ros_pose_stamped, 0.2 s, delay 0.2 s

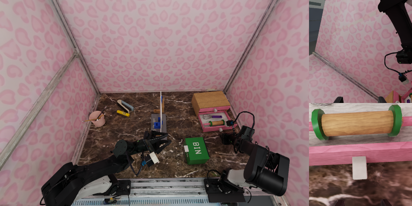R 282 -396 39, 66 5 -75, 5 -100 -2, 40. L 135 11 329, 9 -92 37, -42 -38 -83, 38. Camera -114 59 873, 64 1 -77, -1 -100 -2
right_pose: {position: {x: 0.2822, y: -0.3963, z: 0.0389}, orientation: {x: -0.935, y: -0.020, z: -0.353, w: 0.018}}
right_gripper: {position: 0.0396}
left_pose: {position: {x: 0.1348, y: 0.0114, z: 0.3294}, orientation: {x: 0.158, y: -0.537, z: 0.814, w: 0.153}}
left_gripper: {position: 0.0379}

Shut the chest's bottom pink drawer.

right_pose: {position: {x: 0.2871, y: -0.3960, z: 0.0471}, orientation: {x: -0.926, y: -0.036, z: -0.374, w: 0.018}}
right_gripper: {position: 0.0405}
left_pose: {position: {x: 0.1348, y: 0.0114, z: 0.3292}, orientation: {x: 0.158, y: -0.537, z: 0.814, w: 0.154}}
left_gripper: {position: 0.0388}
